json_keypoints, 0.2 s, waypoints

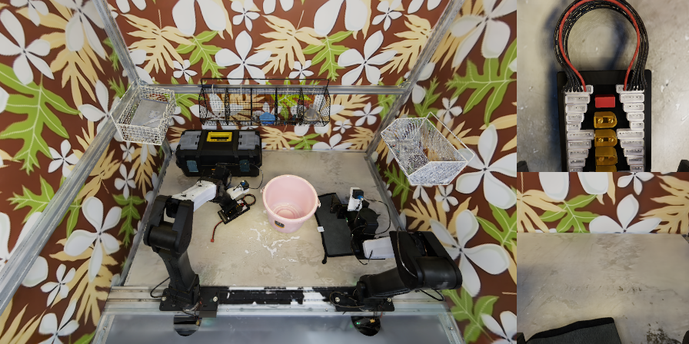R 360 -302 118, 98 -1 -21, -1 -100 1, 93. L 360 177 48, 19 -30 -93, -83 -56 1, 93. Camera -116 65 882, 63 0 -78, 0 -100 0
{"right": {"points": [242.9, -300.5, 143.3, 360.7, -245.4, 117.4, 359.7, -358.2, 119.0]}, "left": {"points": [336.9, 212.4, 160.2, 313.5, 144.8, 48.6, 406.7, 208.4, 47.5]}}

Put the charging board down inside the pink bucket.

{"left": {"points": [335.4, 212.5, 144.3, 313.0, 143.8, 33.1, 404.8, 209.4, 31.4]}}
